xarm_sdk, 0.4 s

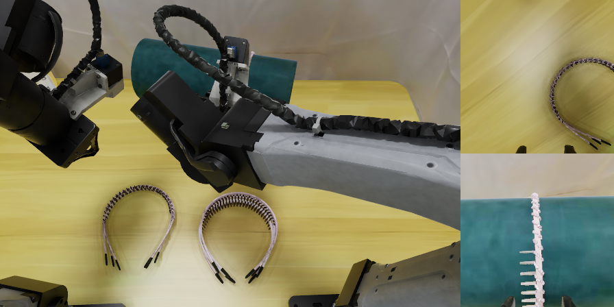R 302 -59 194, 87 -28 -41, -29 -96 3, 31. L 226 174 187, 29 -10 -95, -62 -78 -11, 25. Camera -58 -21 592, 54 -4 -84, -4 -100 2
right.set_servo_cartesian([302.2, -58.6, 194.4, 175.3, -65.9, -12.7])
right.set_gripper_position(286)
left.set_servo_cartesian([226.4, 173.8, 186.7, -173.4, -16.8, -40.5])
left.set_gripper_position(230)

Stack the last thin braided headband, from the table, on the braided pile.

right.set_servo_cartesian([311.8, -60.4, 180.0, 175.2, -64.6, -11.5])
right.set_gripper_position(287)
left.set_gripper_position(236)
